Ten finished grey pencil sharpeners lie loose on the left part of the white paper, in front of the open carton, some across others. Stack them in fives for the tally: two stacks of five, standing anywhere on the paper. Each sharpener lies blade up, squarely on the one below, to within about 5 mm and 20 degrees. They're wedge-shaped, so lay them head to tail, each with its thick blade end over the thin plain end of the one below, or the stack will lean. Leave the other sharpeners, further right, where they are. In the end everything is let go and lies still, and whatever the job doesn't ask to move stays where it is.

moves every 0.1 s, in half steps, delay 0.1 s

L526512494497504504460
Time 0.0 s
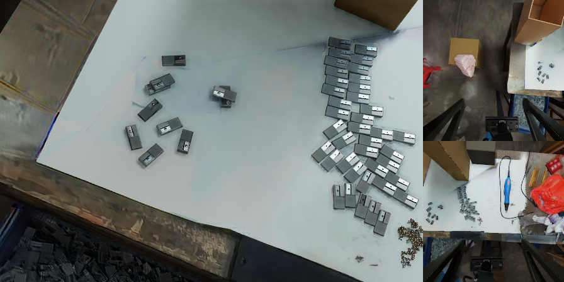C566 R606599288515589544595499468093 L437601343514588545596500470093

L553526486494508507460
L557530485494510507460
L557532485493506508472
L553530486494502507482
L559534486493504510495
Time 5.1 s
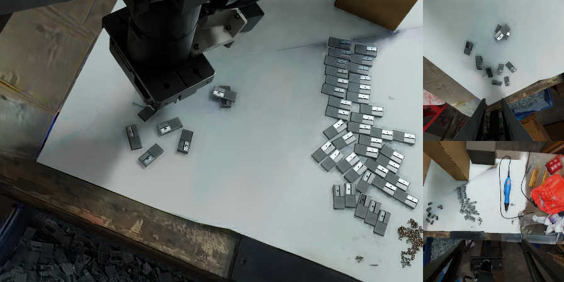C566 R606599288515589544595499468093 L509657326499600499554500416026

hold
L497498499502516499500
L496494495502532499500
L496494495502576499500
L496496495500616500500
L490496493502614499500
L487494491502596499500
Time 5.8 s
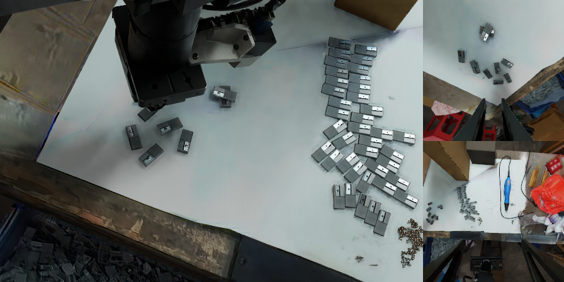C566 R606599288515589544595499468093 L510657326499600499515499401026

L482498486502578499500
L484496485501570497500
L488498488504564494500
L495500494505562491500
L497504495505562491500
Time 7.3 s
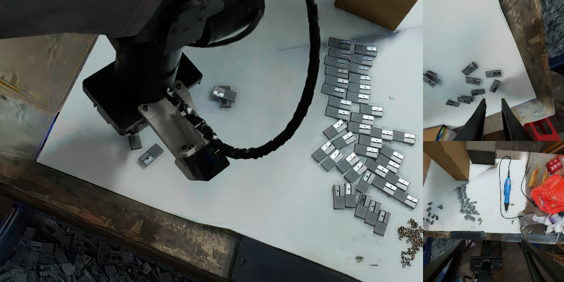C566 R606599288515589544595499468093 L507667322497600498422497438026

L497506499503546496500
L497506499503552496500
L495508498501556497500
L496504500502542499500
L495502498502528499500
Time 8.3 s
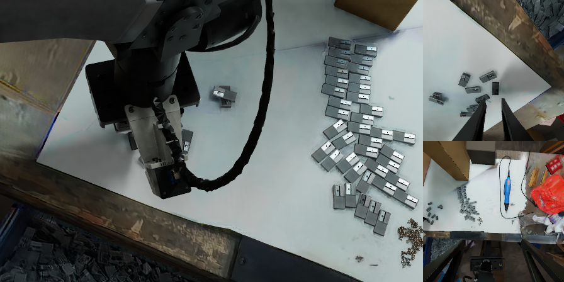C566 R606599288515589544595499468093 L507669322498600499405498470026

L500492500
L501492502
L500492500
L500492500
L501492502
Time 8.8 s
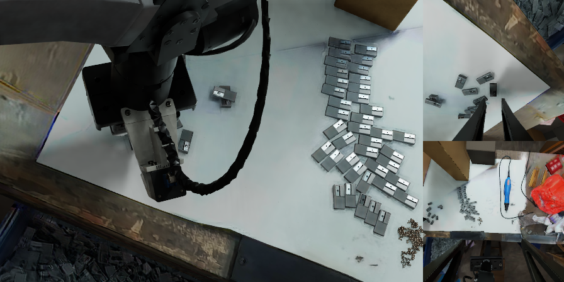C566 R606599288515589544595499468093 L506670322498600499404498471026

L501496502
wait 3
L501510497
L501518497
L500522496
L501524493
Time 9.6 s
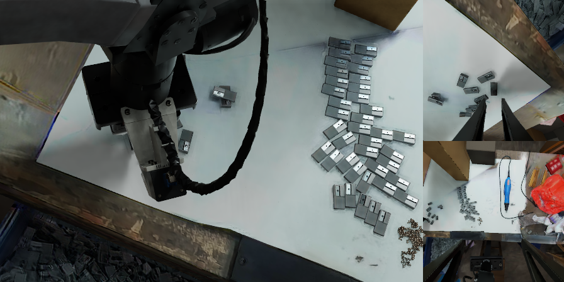C566 R606599288515589544595499468093 L507670322499600500404499471026

L503524492
L504522494
L501524497
L499524498
L496526497
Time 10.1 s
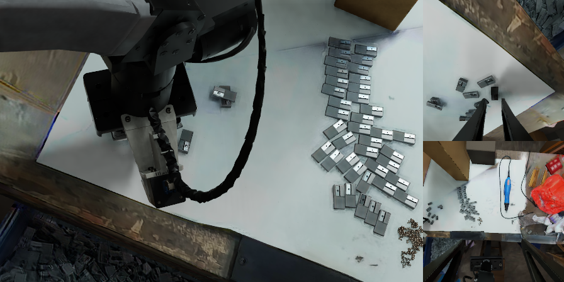C566 R606599288515589544595499468093 L507671321500600501404500472026

L496526497
L496524497
L496522497
L496522497
L496522495
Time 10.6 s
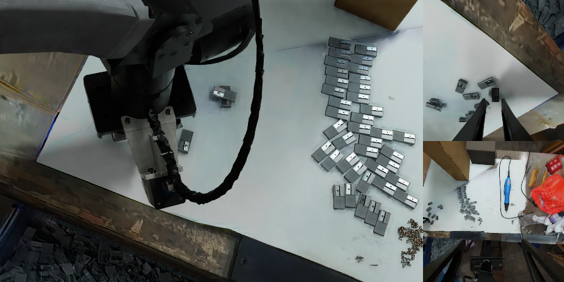C566 R606599288515589544595499468093 L507672321501600501404501472026

L496522495
L496522495495500504500
L496518495
L496510497
hold
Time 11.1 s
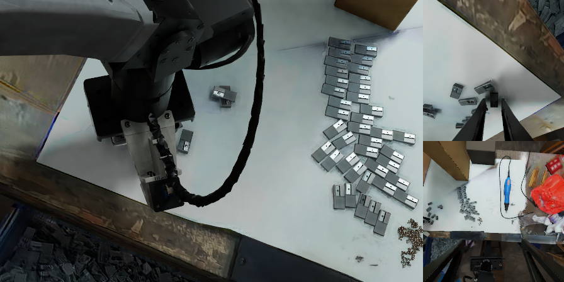C566 R606599288515589544595499468093 L507675321499600500404499472026

hold
hold
L500500500500500500481
L502500499500500500481
L502500499500500500491
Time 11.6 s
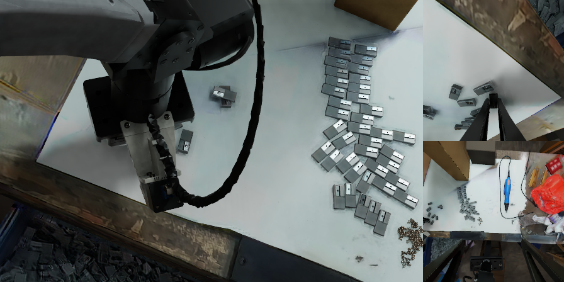C566 R606599288515589544595499468093 L507675321499600500404499472014

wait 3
L500488500
L500476500
L500462500499484498490
L503448501501468497490
L506448508500456496490
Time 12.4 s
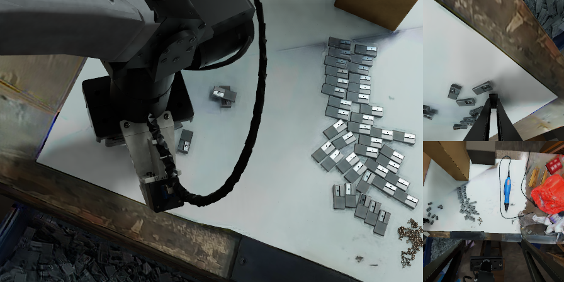C566 R606599288515589544595499468093 L506674320497600499406497467011

L509450514501450493490
L513458523501446493490
L514464531501444493490
L518470543501442493490
L517482545499442494490
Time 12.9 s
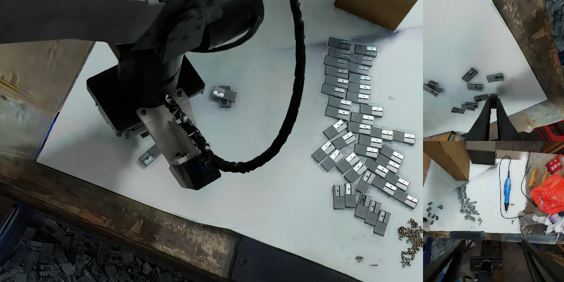C566 R606599288515589544595499468093 L509669323500600499418500443011

L515494546498442496490
L513496547496442497490
L516492548496444497490
L518490549498444496490
L518490549498444496490
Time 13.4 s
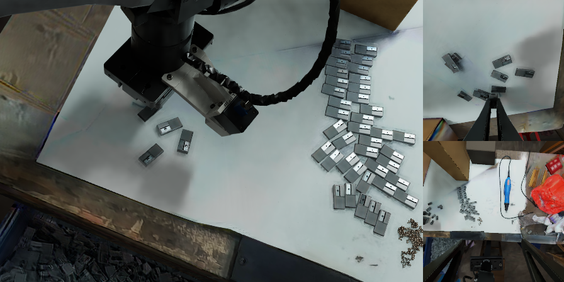C566 R606599288515589544595499468093 L513669333503600500442502419011

L517492545496444497490
L508492532496458497490
L506492528496460497490
L506490526496460497490
L511490528498464496490
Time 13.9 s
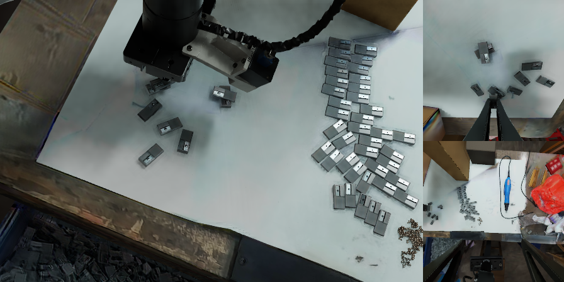C566 R606599288515589544595499468093 L515669339505600500466501406011

L509492529498464496490
L505492524498466496490
L505492524498464496490
L504490522498470496490
L506492522498464496490
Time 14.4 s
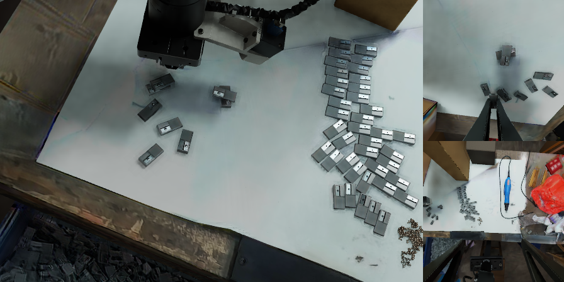C566 R606599288515589544595499468093 L517669343506600499486500401011

L507494523498456496490
L504496518498464496490
L503494516499476498490
L501492513501488497490
L501492513501492497490
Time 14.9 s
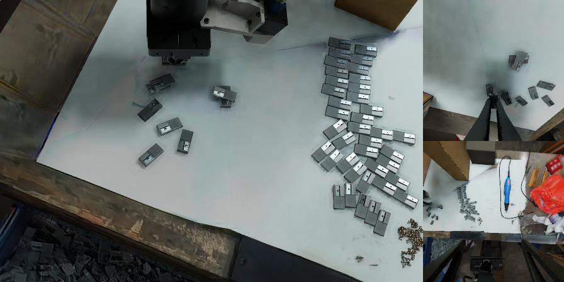C566 R606599288515589544595499468093 L517669345507600499504499400011

L501492511
L501492511
L501492511
L502494508
L502496504
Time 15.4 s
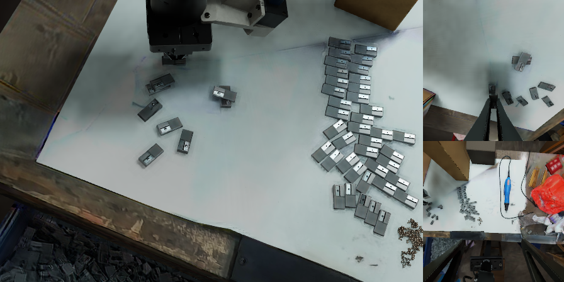C566 R606599288515589544595499468093 L517669346508600499507499400011

hold
hold
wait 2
L500508500
L500514500
L500520500
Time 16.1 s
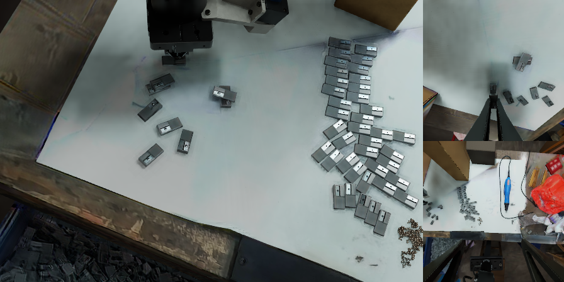C566 R606599288515589544595499468093 L518668346508600500507499400011

L501524502
L498522501
L497524499
L497524499
L497522499
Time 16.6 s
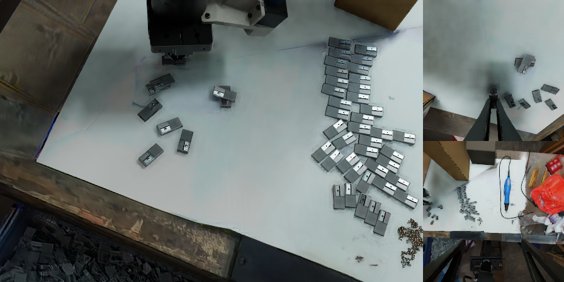C566 R606599288515589544595499468093 L518670346508600500507499400011

L497522499
L497518499
L497516499
L497514499
L495514498
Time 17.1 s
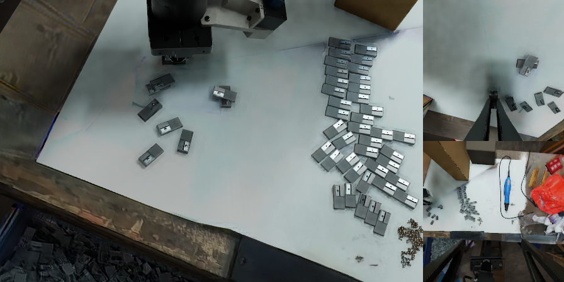C566 R606599288515589544595499468093 L518671347508600500507499400011

L495514498
L495514498
L497508499
hold
hold
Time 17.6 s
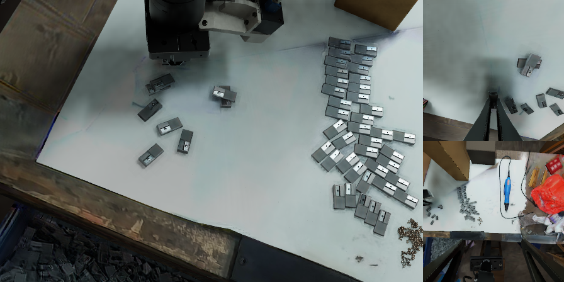C566 R606599288515589544595499468093 L518673346508600500507499400011

hold
hold
hold
L500498500501502502514
L500498500501502502513
L500498500501502502511
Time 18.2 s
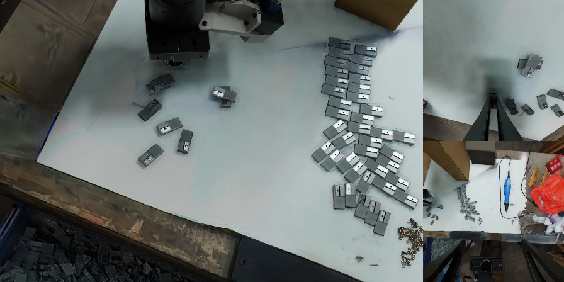C566 R606599288515589544595499468093 L518673346508600500507499400023

hold
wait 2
L498488501
L501478502
L501462502498484501500
L503452501498468501500
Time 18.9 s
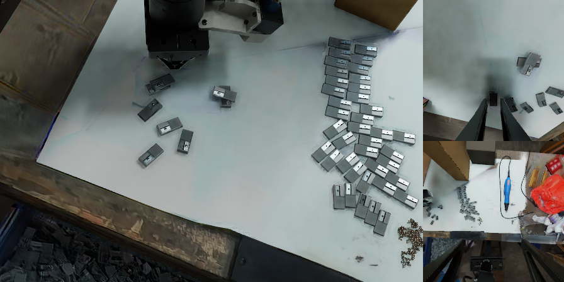C566 R606599288515589544595499468093 L517672346507600500507499400023

L498456492497452504500
L495464480494444505500
L493476479491408504500
L498480486492376502500
L503480492493350499500
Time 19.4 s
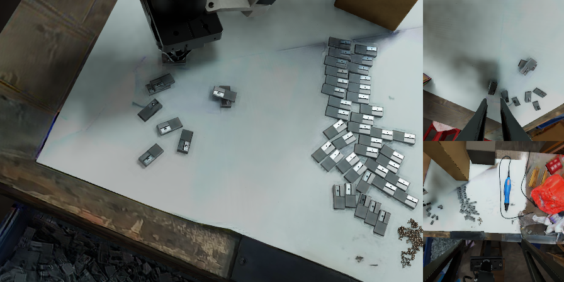C566 R606599288515589544595499468093 L517667345505600498539497408023

L503480496493338499500
L503480483496362500500
L503480468498388501500
L502480453498412501500
L502476444500424500500
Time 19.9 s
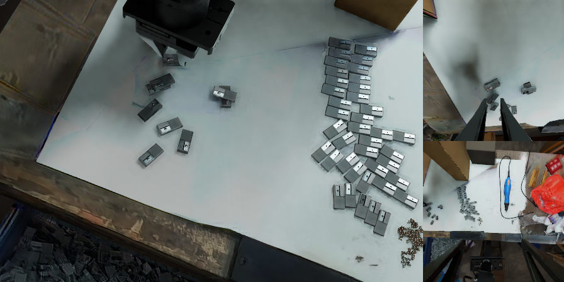C566 R606599288515589544595499468093 L516669340501600496595497468023

L505466449505430497500
L508462455509432496500
L507464457509434496500
L505470463509438496500
L503474474509448496500
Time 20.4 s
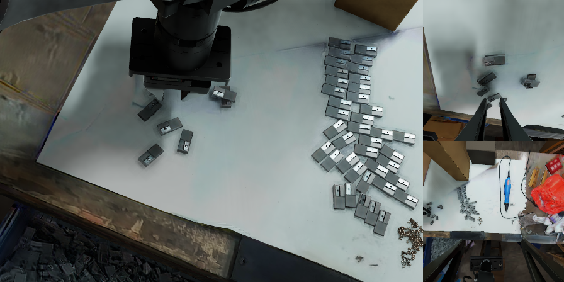C566 R606599288515589544595499468093 L516669330500600495600500501023

L503478483507454497500
L503482488509458496500
L501484488508462498500
L500484487508466498500
L503484492509464496500
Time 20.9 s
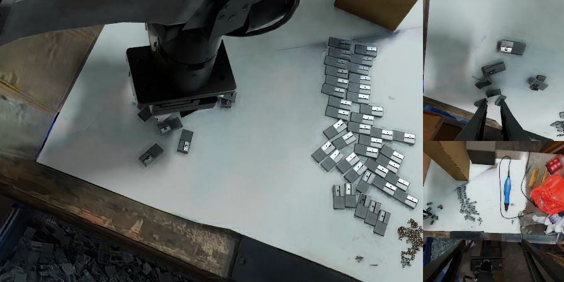C566 R606599288515589544595499468093 L516670325498600496596503526023

L500488496508460498500
L500490500508458498500
L502484504507468497500
L501484502507480497500
L500484500507488497500
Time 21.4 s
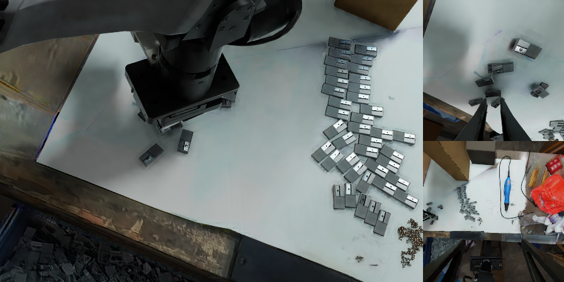C566 R606599288515589544595499468093 L516671324499600497590503543023

L497484499506492499500
L497482499506494499500
L497480499506496499500
L497480499505498497500
L498482501
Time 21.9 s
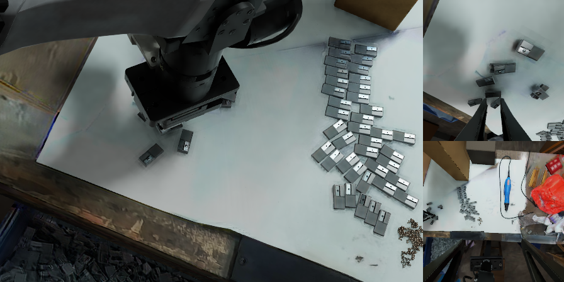C566 R606599288515589544595499468093 L516671324498600498589502546023

L501488502
L501496502
hold
hold
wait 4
L500512500498500501515
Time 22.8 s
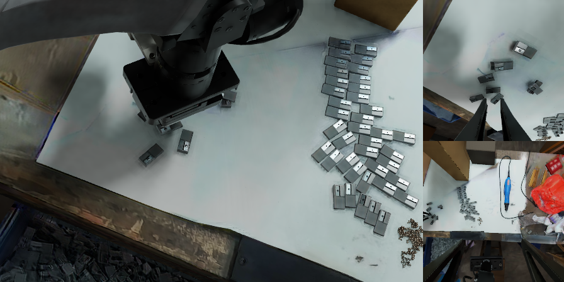C566 R606599288515589544595499468093 L516669324500600500589500546023

L500520500498500501515
L498522501498500501508
L497526499
L498526501
L498524501
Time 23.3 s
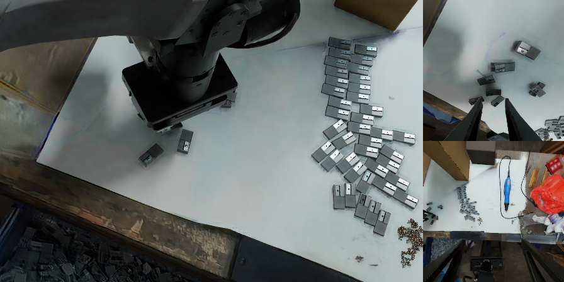C566 R606599288515589544595499468093 L516671324500600500589500546038

L501522502
L500524500
L500526500
L497526499
L497526499
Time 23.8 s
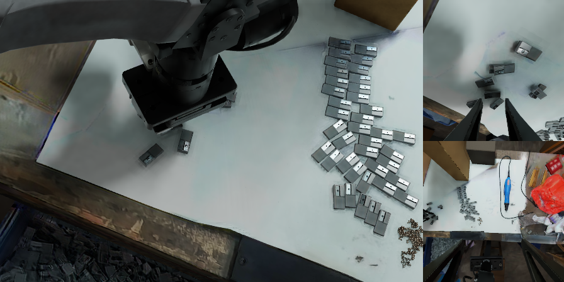C566 R606599288515589544595499468093 L516672324501600501589499546038

L496524497
L496524497
L495524498
L495522498
L496522497
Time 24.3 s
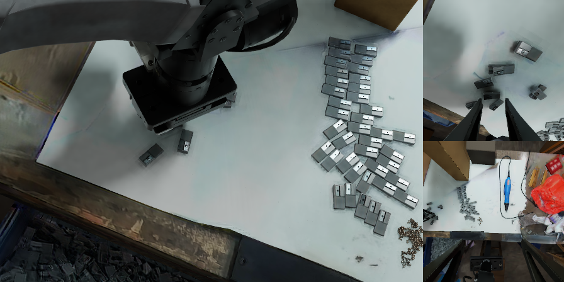C566 R606599288515589544595499468093 L516673324501600501589498546038

L496518495
L498510496
hold
hold
hold
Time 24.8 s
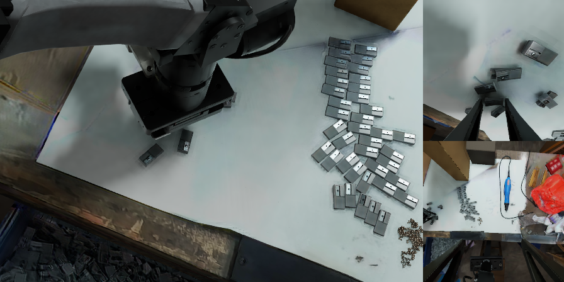C566 R606599288515589544595499468093 L516675324499600499589501546038

L502498499500500500481
L502498499500500500481
L500498500500500500489
L501498502500500500493
L500498500500500500493
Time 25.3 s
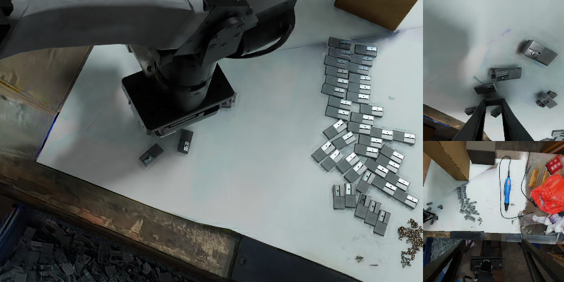C566 R606599288515589544595499468093 L516675324499600499589501546027

L500498500500500500493
L500488500
L501476502
L500464500500516500490
L501452502500532500490
L500458500499548498490
L499464498497556499490
L499472498497590499490
